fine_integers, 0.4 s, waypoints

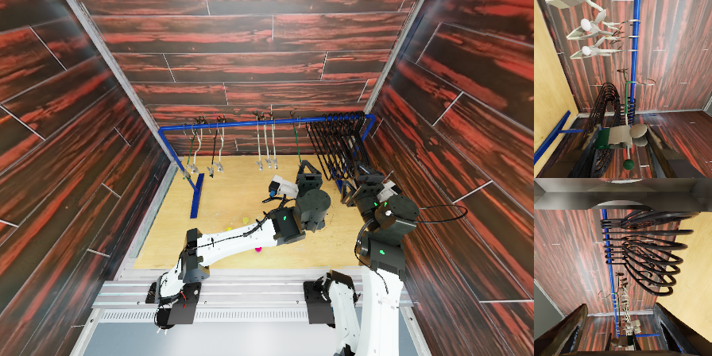R 283 -334 393, 100 7 -1, -1 3 -100, 89. L 305 -181 395, 100 0 2, -2 -2 100, 53. Camera -47 -63 796, 62 0 -79, -1 -100 0
28321,-33363,39305,-12306,11731,-11317,8906,30506,-18098,39542,12029,11850,12373,5333

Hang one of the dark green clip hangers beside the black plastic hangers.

28304,-33385,39289,-12319,11738,-11335,8954,30504,-18398,39225,12121,11771,12349,4194
